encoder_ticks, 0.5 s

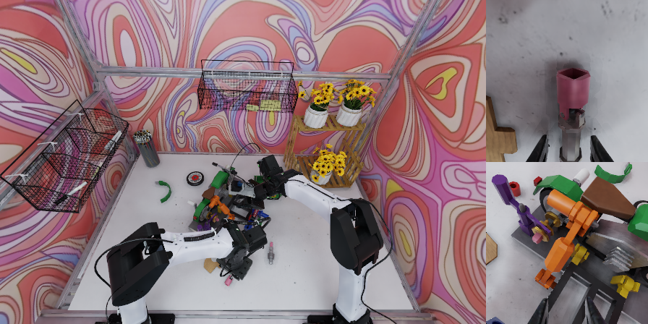R joints 29 113 89 -36 -38 -59, 366 13 131, 4 73 -68, 99 8 15, 30. L joints -61 105 67 -51 0 -27, 160 25 20, 0 -1 -100, -54 -84 1, 34. Camera -90 15 818, 70 -1 -72, 0 -100 2
2374,3338,3063,1635,1613,1376,30,1357,3246,2815,1463,2050,1738,34

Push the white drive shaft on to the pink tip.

2374,3338,3063,1635,1613,1376,31,1356,3252,2818,1462,2052,1738,0
